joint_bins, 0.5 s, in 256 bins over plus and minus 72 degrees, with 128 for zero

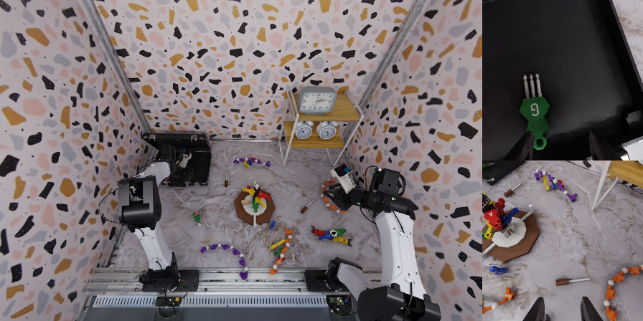R joints -20 59 59 -57 -40 -43, 257 -283 239, 62 45 -64, 59 -81 0, 30. L joints 6 111 74 -26 14 21, 455 314 56, 47 -21 -86, -31 -95 6, 50. Camera -129 62 879, 64 -2 -77, 0 -100 2

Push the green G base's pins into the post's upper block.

128 128 128 128 128 128 82 129 127 126 131 126 124 139
